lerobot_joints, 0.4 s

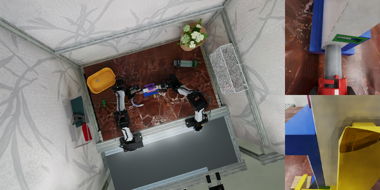R joints 17 126 60 27 -68 -38, 369 -28 52, 1 97 -24, 100 -1 0, 41. L joints -6 132 97 -66 44 82, 378 148 45, -22 -67 -71, -95 -1 30, 33. Camera 285 116 1378, 5 -1 -100, -27 -96 0
{"right_j1.pos": 17.2, "right_j2.pos": 126.2, "right_j3.pos": 59.7, "right_j4.pos": 26.6, "right_j5.pos": -67.5, "right_j6.pos": -38.1, "right_grip.pos": 44, "left_j1.pos": -6.1, "left_j2.pos": 132.1, "left_j3.pos": 96.6, "left_j4.pos": -66.0, "left_j5.pos": 44.2, "left_j6.pos": 81.6, "left_grip.pos": 36}

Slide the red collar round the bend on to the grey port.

{"right_j1.pos": 17.8, "right_j2.pos": 126.0, "right_j3.pos": 59.1, "right_j4.pos": 27.9, "right_j5.pos": -66.9, "right_j6.pos": -37.2, "right_grip.pos": 32, "left_j1.pos": -7.0, "left_j2.pos": 129.6, "left_j3.pos": 92.7, "left_j4.pos": -60.8, "left_j5.pos": 45.1, "left_j6.pos": 80.4, "left_grip.pos": 25}
